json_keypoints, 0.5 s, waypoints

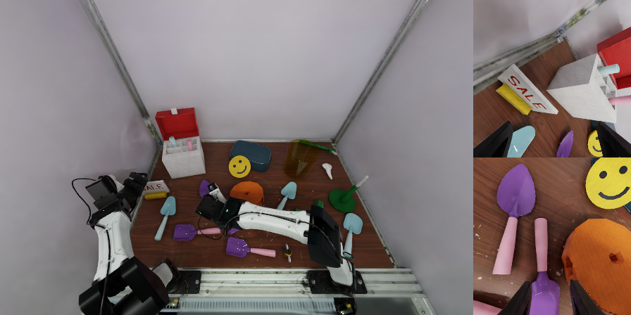R 261 119 108, 62 7 -79, 40 -88 24, 37. L 315 470 193, 81 11 -57, 54 -51 67, 92. Camera -49 63 800, 64 1 -77, 0 -100 -1
{"right": {"points": [187.1, 110.6, 202.6, 249.4, 144.0, 101.5, 272.4, 93.3, 115.2]}, "left": {"points": [217.3, 457.1, 261.0, 345.2, 441.2, 230.3, 284.9, 498.4, 154.8]}}

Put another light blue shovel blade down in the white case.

{"right": {"points": [187.1, 109.0, 203.6, 249.0, 143.0, 102.4, 272.5, 92.2, 116.1]}, "left": {"points": [158.9, 441.4, 234.9, 278.0, 456.7, 178.6, 192.1, 443.0, 106.5]}}
